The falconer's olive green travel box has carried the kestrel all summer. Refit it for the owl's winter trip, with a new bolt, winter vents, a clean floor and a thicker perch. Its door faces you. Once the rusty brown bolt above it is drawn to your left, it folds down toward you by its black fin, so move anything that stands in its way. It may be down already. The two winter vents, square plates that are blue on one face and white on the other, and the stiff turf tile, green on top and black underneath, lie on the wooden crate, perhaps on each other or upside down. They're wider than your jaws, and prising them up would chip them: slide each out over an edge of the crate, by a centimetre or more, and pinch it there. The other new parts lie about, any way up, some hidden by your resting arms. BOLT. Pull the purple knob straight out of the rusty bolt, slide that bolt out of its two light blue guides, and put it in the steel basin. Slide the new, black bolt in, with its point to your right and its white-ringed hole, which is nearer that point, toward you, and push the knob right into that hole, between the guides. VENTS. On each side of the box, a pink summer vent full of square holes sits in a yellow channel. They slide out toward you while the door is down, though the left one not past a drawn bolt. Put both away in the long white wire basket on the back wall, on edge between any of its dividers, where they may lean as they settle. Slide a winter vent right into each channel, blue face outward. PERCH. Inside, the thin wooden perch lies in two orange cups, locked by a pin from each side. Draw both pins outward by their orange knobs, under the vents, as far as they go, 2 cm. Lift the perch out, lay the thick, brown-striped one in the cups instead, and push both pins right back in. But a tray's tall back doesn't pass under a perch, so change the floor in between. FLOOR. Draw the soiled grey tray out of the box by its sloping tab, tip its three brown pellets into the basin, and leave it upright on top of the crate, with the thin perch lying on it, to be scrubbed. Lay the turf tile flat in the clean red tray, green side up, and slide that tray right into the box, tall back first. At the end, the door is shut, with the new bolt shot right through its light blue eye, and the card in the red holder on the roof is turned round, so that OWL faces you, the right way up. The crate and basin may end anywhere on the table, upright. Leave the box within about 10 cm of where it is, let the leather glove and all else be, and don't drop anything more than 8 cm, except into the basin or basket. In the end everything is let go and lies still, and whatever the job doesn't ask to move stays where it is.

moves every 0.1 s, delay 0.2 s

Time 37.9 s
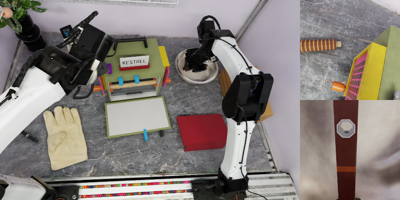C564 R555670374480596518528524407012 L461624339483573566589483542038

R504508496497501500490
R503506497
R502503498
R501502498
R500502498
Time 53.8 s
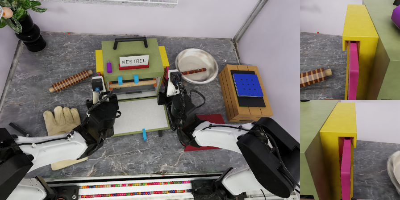C564 R528651345483517597598499518005 L467648335482518597598500518005

R502498489 L501501486
R501499489499500501500 L502501486
R501499488 L502500486500502500500
R501499489 L502500486
R500498492 L502500488
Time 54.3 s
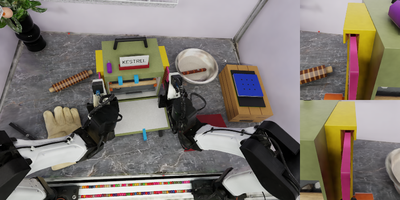C564 R529650343483517597598498518005 L468648333482518597598500518005

R500498495 L501499491
R500498496 L501499492
R500498496 L501499492
R500498496 L501499493
R500499496 L500499494
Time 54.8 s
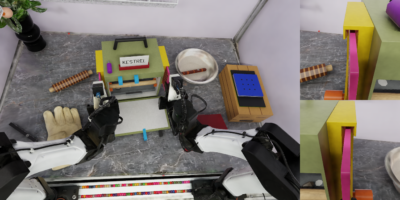C564 R529651341483517597598498518005 L468649332482518597598500518005

R500499497 L500499498
hold
hold
hold
hold
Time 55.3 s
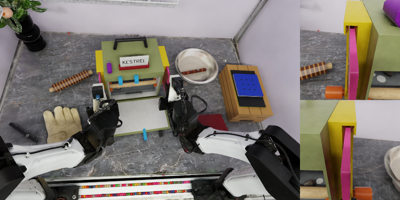C564 R529650340483518597598498518005 L468649329483518597599501517005

R500500497 L500500495
R502500493 L499500488500499500500
R502500490 L500501483
R502500489 L501501481
R501500493 L500501487
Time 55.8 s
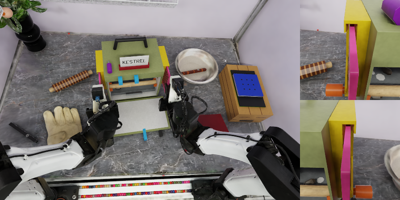C564 R529650339483518597598499518005 L468648327484518597599501516005

R502500493 L500500489
R502500493 L500500490
R502500494 L500500492
R501500494 L500500492
R501501494 L500500492
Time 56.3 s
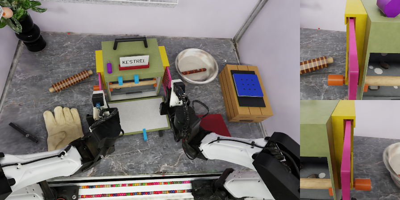C564 R530650335483518597598499518005 L469648323484518597599501516005

R501501494 L500500492
R501500493 L501501491500500500500
R501500493 L501500491
R501500493 L501500491
R501501496 L501500494
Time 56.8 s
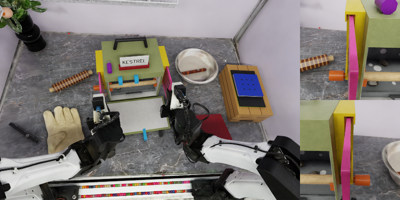C564 R530650333483517597598499518005 L470648320484518597599501516005

L501501497
hold
hold
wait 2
R501501497 L500501495
R502501493 L500502492500499501500
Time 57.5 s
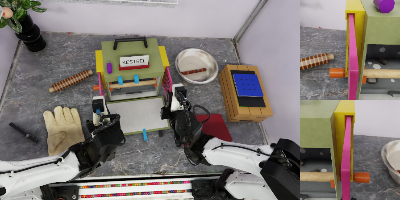C564 R530650331483517597598499518005 L470648318484518597599500516005

R503501490 L500502489
R503501488500501499500 L500501489
R504501487 L499501489
R504502486 L499501489
R505502485 L496499489499498501500
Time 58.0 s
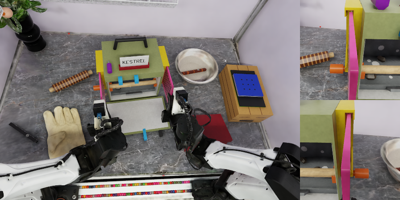C564 R531650328483517597598499518005 L471648315484518597599501516005

R507503485498502497500 L492497488499496502500
R513498484496505496500 L487491489499494502500
R517493484495508496500 L486487489500493502500
R521487483495510496500 L487483490500493502500
R522485484494512494500 L486483489500493503500
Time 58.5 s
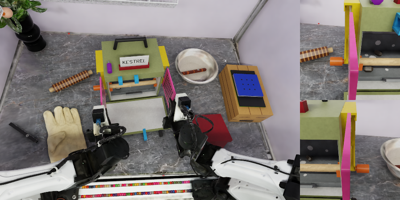C564 R532646321482515597598501519005 L472648310486520597599500514005

R524475486493514494500 L482475493499491505500
R527465487492516494500 L477468497499490506500
R530456487491519493500 L475458503498491509500
R533452486490521491500 L473455507496492513500
R531451489489522489500 L477448519497492512500
